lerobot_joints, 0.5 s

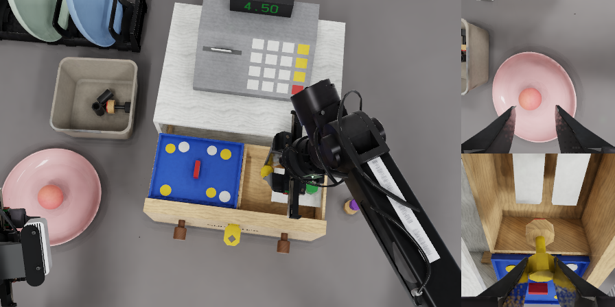R joints 26 108 106 -72 -23 120, 343 -61 172, 2 42 -91, -100 2 -1, 22. L joints 12 57 65 -74 16 95, 216 304 200, 41 -16 -90, -91 -11 -39, 32. Camera 160 5 907, 28 0 -96, 6 -100 2
{"right_j1.pos": 25.8, "right_j2.pos": 108.1, "right_j3.pos": 105.7, "right_j4.pos": -71.7, "right_j5.pos": -23.4, "right_j6.pos": 120.3, "right_grip.pos": 25, "left_j1.pos": 11.7, "left_j2.pos": 56.7, "left_j3.pos": 64.9, "left_j4.pos": -73.7, "left_j5.pos": 16.0, "left_j6.pos": 94.9, "left_grip.pos": 38}

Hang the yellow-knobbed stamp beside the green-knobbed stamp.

{"right_j1.pos": 26.4, "right_j2.pos": 105.8, "right_j3.pos": 94.7, "right_j4.pos": -60.6, "right_j5.pos": -25.5, "right_j6.pos": 124.1, "right_grip.pos": 0, "left_j1.pos": 11.6, "left_j2.pos": 56.2, "left_j3.pos": 64.9, "left_j4.pos": -73.7, "left_j5.pos": 16.3, "left_j6.pos": 95.1, "left_grip.pos": 37}
